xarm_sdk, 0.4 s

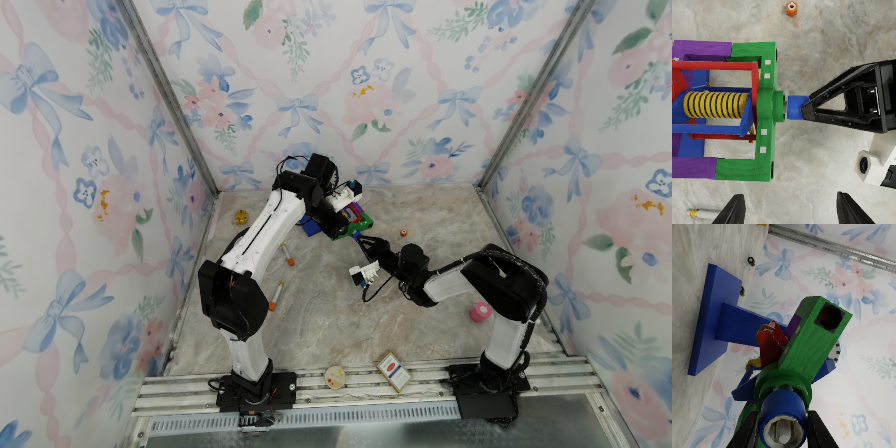R 369 7 148, 74 67 -7, -13 24 96, 28. L 359 81 249, 26 -42 -87, -85 -52 0, 54. Camera -123 113 859, 62 -3 -78, -5 -100 1
right.set_servo_cartesian([369.4, 6.8, 148.4, 94.1, 15.1, 133.6])
right.set_gripper_position(254)
left.set_servo_cartesian([359.1, 81.3, 249.1, -180.0, -29.6, -58.6])
left.set_gripper_position(487)

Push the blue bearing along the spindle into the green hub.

right.set_servo_cartesian([380.8, 13.2, 147.2, 93.2, 15.7, 133.1])
right.set_gripper_position(0)
left.set_servo_cartesian([358.9, 81.3, 249.1, -179.9, -29.6, -58.8])
left.set_gripper_position(488)
